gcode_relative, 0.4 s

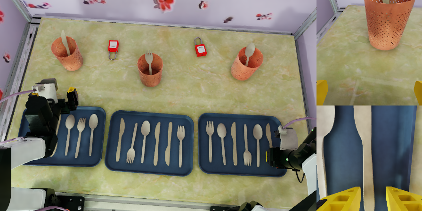R 211 -435 21, 21 0 -98, 4 -100 1, 28. L 379 351 75, 88 18 -43, 17 -98 -5, 94. Camera 57 -23 879, 34 1 -94, 7 -100 1

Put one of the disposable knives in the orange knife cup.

T1 G91 G1 X-3.4 Y2.1 Z-6.5 A0.0 B0.0 C0.0 S27.4
